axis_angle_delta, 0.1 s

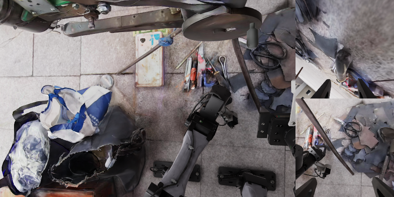R 276 -173 309, 49 2 -87, 1 -100 -2, 92. L 338 -39 56, 48 -26 -84, -44 75 -49, 44. Camera 300 -1 855, 1 30 -96, 0 -96 -30

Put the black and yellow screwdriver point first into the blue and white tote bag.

right position: 0.0 0.0 0.0; gripper: 9.2
left position: 0.9 -1.4 -2.4; rotation: 0.51 0.80 -0.32 3.2; gripper: 4.5
